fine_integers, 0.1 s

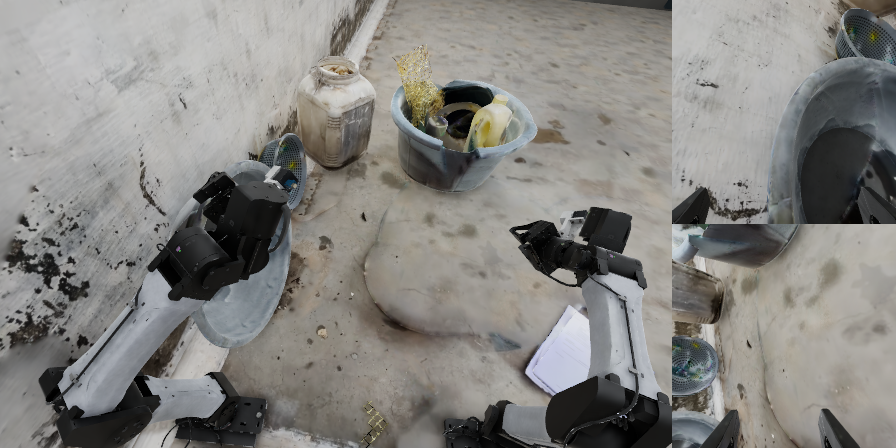R 376 -354 291, 75 26 -61, -35 -62 -70, 51. L 281 269 461, 87 42 -25, 0 -51 -86, 94. Camera -130 57 895, 64 3 -77, 9 -100 3
37579,-35362,29110,-22352,8709,-8985,5120,28122,26934,46098,-18754,6188,-11009,9380

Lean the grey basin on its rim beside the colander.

37563,-35346,29094,-22358,8719,-8986,5229,28186,24769,43785,-18537,8348,-10210,9460
